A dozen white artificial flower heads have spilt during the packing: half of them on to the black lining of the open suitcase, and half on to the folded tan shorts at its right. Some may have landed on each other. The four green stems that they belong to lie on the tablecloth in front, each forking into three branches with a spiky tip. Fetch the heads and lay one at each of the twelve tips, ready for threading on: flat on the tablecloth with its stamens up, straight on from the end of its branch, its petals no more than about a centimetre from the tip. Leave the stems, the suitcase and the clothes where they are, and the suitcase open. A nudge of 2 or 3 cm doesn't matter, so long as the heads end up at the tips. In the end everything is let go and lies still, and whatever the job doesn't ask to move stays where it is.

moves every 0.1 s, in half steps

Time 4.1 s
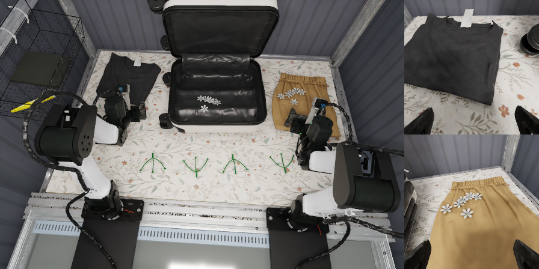C562 R600688379518534592597508478094 L433701397499548588600502500093

R501502508498500500500 L502488500
R501504514496500500500 L504474500
R502506522488498501500 L510456499498500500500
R502500530484496501500 L514434503498500500500
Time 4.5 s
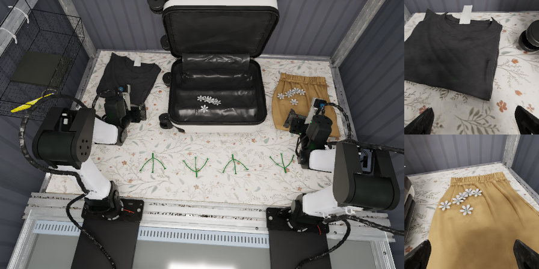C562 R600690380518538591597508478094 L434700395500551586600502499093

R503496536478496502495 L523418508496500500500
R500502532472494500495 L525414510490500501500
R496512528462492501488 L534418504482498501494
R496518524454490503491 L540424495476498500494
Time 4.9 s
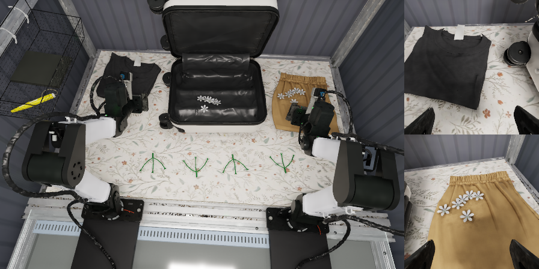C562 R600689386516548586598505479083 L440686397502553585600502497090

R496524522450490504484 L549436486470496502487
R495532516446490504488 L553444482466496502490
R494536502454492503493 L535464479472494502494
R494534498456492503487 L536470477470492502486
